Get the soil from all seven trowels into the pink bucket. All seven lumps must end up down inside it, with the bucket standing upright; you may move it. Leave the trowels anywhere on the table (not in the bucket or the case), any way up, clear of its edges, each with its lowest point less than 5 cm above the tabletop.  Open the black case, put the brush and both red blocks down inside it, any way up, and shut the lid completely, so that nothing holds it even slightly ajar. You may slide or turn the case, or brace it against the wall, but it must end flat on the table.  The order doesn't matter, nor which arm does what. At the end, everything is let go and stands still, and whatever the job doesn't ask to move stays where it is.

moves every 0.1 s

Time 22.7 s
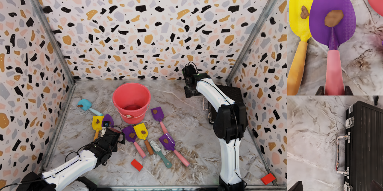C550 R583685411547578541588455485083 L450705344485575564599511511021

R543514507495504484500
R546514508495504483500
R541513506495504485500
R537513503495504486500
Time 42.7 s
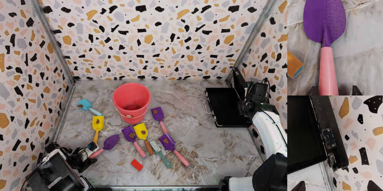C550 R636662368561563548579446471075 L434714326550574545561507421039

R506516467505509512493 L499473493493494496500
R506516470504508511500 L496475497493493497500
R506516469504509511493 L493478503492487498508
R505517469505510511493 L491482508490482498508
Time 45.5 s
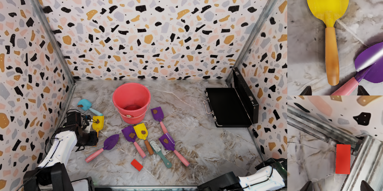C550 R643699300549584522545497411059 L430703342511594532599488501052

R501507494 L497494510502495501500
R501506495500501501500 L497494510502496501500
R502506495500501501500 L498494510502496501500
R502505494500501502500 L498493510503496501500
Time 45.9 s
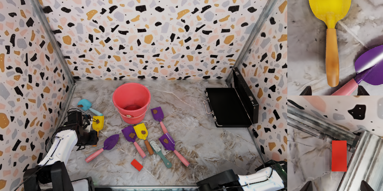C550 R643701298549585521542498409059 L430703343510594531599489503052

R502505494 L498493510503497501500
R501504497 L497493509503497501500
R501504501 L497493509503498501500
R501503502 L497493508503498501500
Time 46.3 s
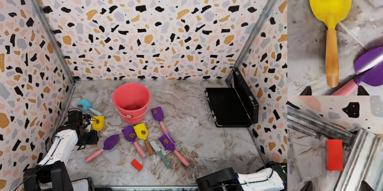C550 R643701296549585519540498408059 L430703343509594532599489505052

R501503502 L497494508503498501500
R501502502 L497494508503498501500
R501502502 L497494508503498501500
R501502502 L497494508503498501500
R501502502 L497494508503498501500
R501502502 L498495507
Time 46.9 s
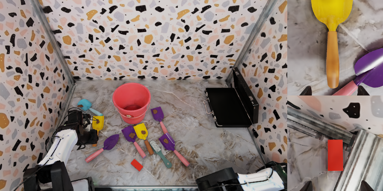C550 R643701297549585520541498409059 L430702344509594532599489506052

R501501501 L498496506
L499496505
L499496505
L499496505
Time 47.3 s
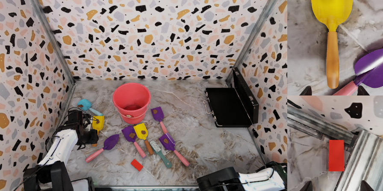C550 R643702297548585521542498409059 L430702344509594533599489506052

L498496505
L498496505
L498496504
L499497504
L499497504
L498497504
L499497503
L499497503
L499497503
L499497503
L499497503
L499497503
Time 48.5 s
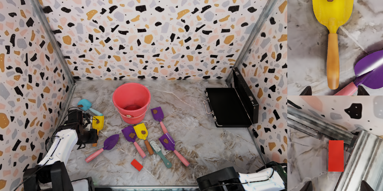C550 R643702297548585521542498409059 L430702345508594533599489506052

L499498503
L499499502
hold
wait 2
R506513503498501498500 L500514499
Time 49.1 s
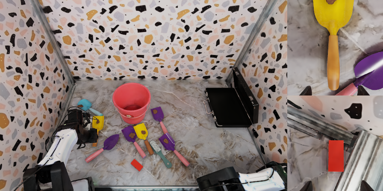C550 R643702297549585521542498409059 L430701346508594534599489506052

R511526505495501497500 L501528498
R513534505493501497500 L502538496499500500493
R515531503493502496500 L503541495498500500493
R519518501495503493500 L502531501500500500495
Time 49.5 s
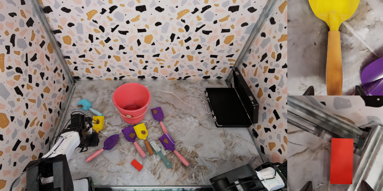C550 R644713299544588518545496411059 L430710344508594533599489506046

R520510501497503492500 L501523505
R516506500499503493500 L500517504
R510506499499503495500 L501514500
R505506499499502496489 L501514497500500500495
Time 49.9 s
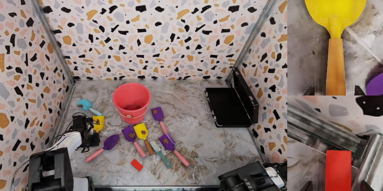C550 R648717299549586516543492410059 L430715347508593535599489506045

R503507498499502498489 L502514495499500500495
R502506498499502498482 L502513494498500500486
R501504498499502499487 L502510493498500500489
R500503498498502499477 L502508493498500500490
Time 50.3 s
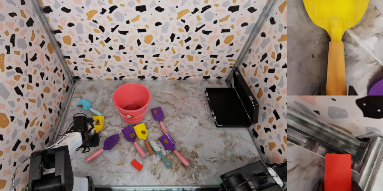C550 R649718300551585516543492410033 L430716348507593536599490506028

R499502497498502500483 L502508491498500499495
R498503497498502500471 L502508491497500499494
R498503498498502501471 L502509490497500499500
R498490498498502501472 L502508491497500499495
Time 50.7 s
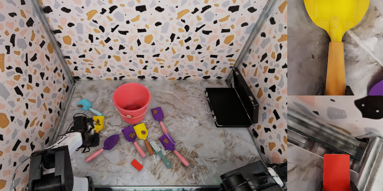C550 R649718300551585516543492410029 L430716348507593536599490506022

R498477498 L502508491
R498464498 L502508491497500499494
R500457498 L502508491497500499494
R496473497 L502498491497501499479
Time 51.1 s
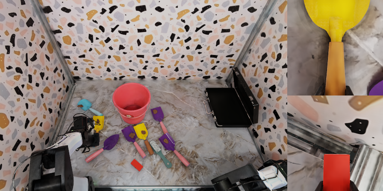C550 R651706300554583517542491410029 L430716348507593536599490506021

R492491496497501504490 L502489491497500499479
R490503496497501505490 L502482491497501499480
R493502497498501503490 L502483493
R496500497 L501480499
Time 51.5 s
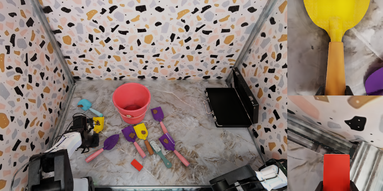C550 R649706299551585516542491410029 L430714345508594533599490507021

R498499498 L501480501
R498499498 L500480502
R498499498 L500480503
R498499498 L500481503
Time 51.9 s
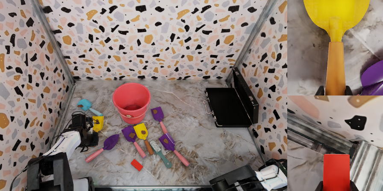C550 R649706299551585516542491410029 L430711345508594532599490507021

R498499498 L500481502
R498499498 L500481503
R499499498 L500482503
L500486503
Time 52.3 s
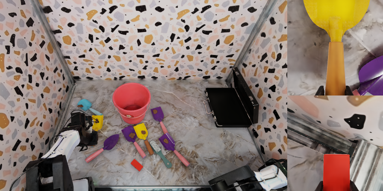C550 R649706299551585515542491410029 L430708345508595532599489507021

L500488503
L500490504
L500489505503500500490
L500489505503500500490
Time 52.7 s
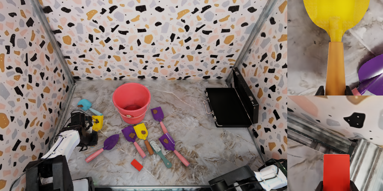C550 R648706299551585515542491410029 L430708344508595531599489507021

L500489505504500500490
L500489505504500500490
L500489505504500500490
L500490505503500500490
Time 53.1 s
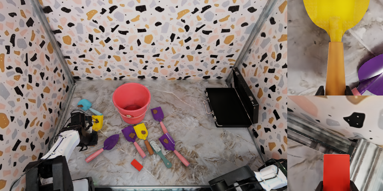C550 R648706299551585514541491409029 L430708344508595531599489507021

L500490505503500500490
L500490505503500500490
L500490505503500500490
L500490505503500500490
L500490505503500500490
L500491505503500500490
L500494503
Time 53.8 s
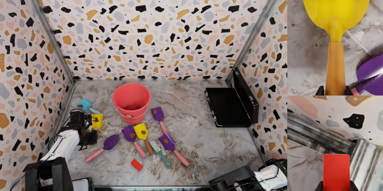C550 R649705299551585514541491409029 L430706345508594533599490507021

L501498501
hold
hold
R497499509499496500490
R493498518499492500490
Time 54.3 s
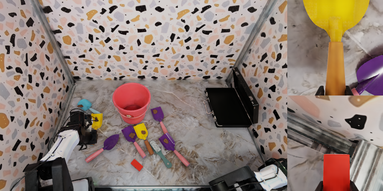C550 R648705301551585516544490411029 L430706345508594534599490507021

R491497529499487499490
R490496532499486498490
R490494536499485497490 L508490498498494497490
R491494538499484496490 L515482495495488494490
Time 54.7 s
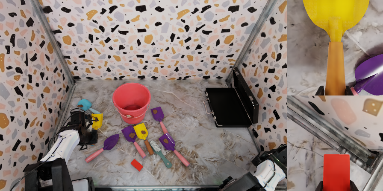C550 R645704311549584523558489419029 L431705345508594533599489508021

R495496525499490497490 L513482495495488495490
R497496524500491496490 L513478497496485495490
R498494527501490495490 L516476497495483494490
R497493529501489495490 L515476498495484495490
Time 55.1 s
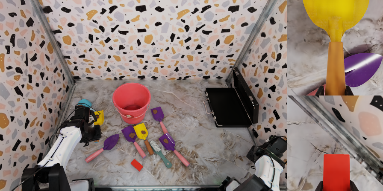C550 R641703320547583530569486429029 L437697346510594532597483518021

R498493530502489494490 L516471502497483495490
R498493531501489494490 L516471502497483495490
R497494533501488494490 L518470503497483495490
R497493535501487493490 L519470505497483495490
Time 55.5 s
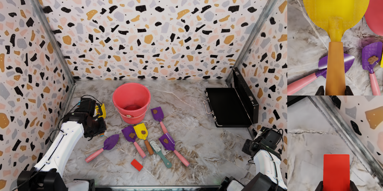C550 R638701332544582537579484441029 L446684349513593535592475531021

R497492535502487492490 L519472506497483495490
R497492534502487492490 L518477506496484496490
R497493536502486492490 L518479507495484496490
R497493539502485491490 L520479508494484496490
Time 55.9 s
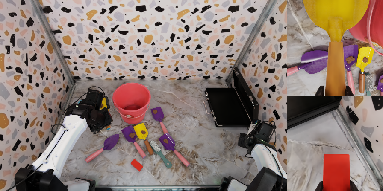C550 R635700342542579544586480453029 L455673352516592537585469542021

R497493536502486492490 L517482508495486496490
R497492537502485491490 L519483509495486496490
R497492539502485491490 L521485509494485496490
R496493537502485492490 L521487510494486497490
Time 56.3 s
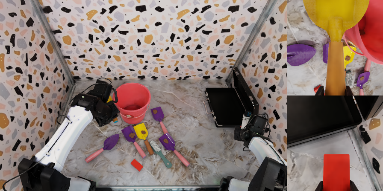C550 R632699353539577551591475468029 L464665355519591537578464551021

R497493539502485492490 L523488511494486496490
R498493540503485492490 L523489512493486496490
R498493541503485492490 L523489512493486496490
R499493543505485492490 L526491514493486496490
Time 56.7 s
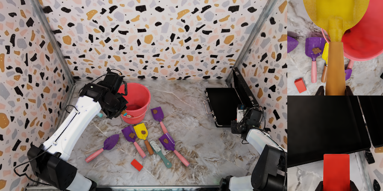C550 R631698365537574556593469480029 L474658359522591536570460560021

R500493545506485492490 L528494514492487496490
R501493545506486493490 L528496515492487496490
R501501541506488494490 L528499518492487494490
R501508536506489495490 L529502519491487493490
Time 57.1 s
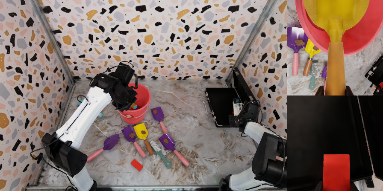C550 R632697375535571561593464488029 L484653364525590534561458567021

R500514530505491496490 L529504519491488493490
R499521521503492498490 L529508523490488491490
R498523516502494499490 L529513526489487489490
R499520512503495499490 L522515523490489490490
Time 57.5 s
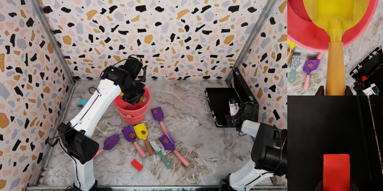C550 R633705382533570563592462494029 L496652372533589532547456577021

R497525504500496500490 L519521526488489488490
R495530498498497501490 L516525531486489486490
R494527494497497502490 L512521527489491489490
R494524494497497502490 L506527530487491488490
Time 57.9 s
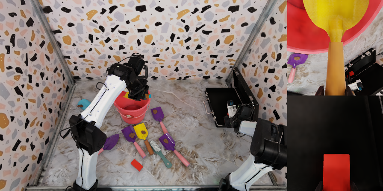C550 R633711382532571563593463495029 L501657379541588525534460585021

R495516496499497501490 L504529527487492487490
R496513497 L503524525489493488490
R495515496 L502525524488494487490
R495516495 L503523521488496486490
